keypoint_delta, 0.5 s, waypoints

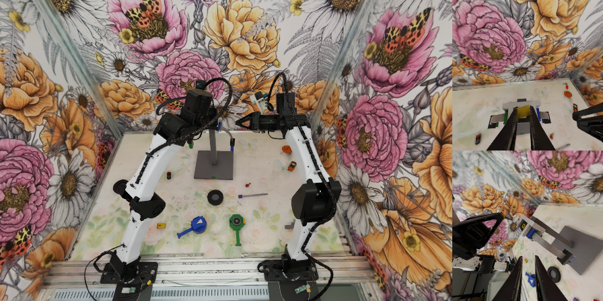R 53 525 577, -91 30 29, 41 74 53, 20. L -67 477 593, 16 42 89, 99 -7 -14, 19. Camera 887, 0 77 64, 100 0 0

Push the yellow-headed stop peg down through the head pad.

R500500500500500500500500500 L513542512452527495489521486
